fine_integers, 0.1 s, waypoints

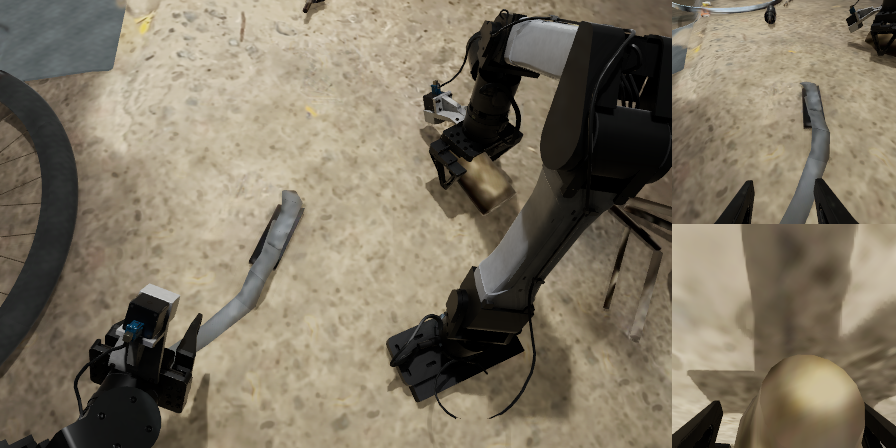R 234 -460 24, -27 -2 -96, 17 -99 -3, 93. L 146 38 118, 66 -60 -45, -67 -74 -1, 44. Camera 2 4 715, 29 -29 -91, -39 -90 16
23351,-46003,2375,-30975,-2637,4369,9333,14608,3827,11767,22336,-8699,13840,4427

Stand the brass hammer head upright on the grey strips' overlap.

22194,-46619,1696,-31012,-2569,4952,9459,14602,3763,11852,22379,-8622,13866,4462
